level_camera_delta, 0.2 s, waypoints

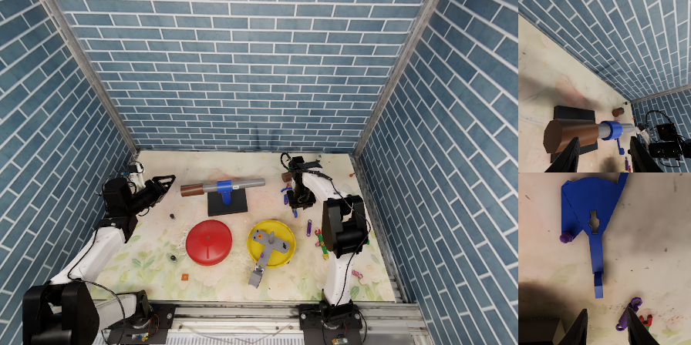R 177 832 484, 5 100 1, 99 -6 13, 36. L -305 668 490, 48 27 83, 54 -84 -5, 45. Camera 899, 1 78 63, 100 -2 0

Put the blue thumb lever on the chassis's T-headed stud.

R493508496498497506499 L500500500500500500501
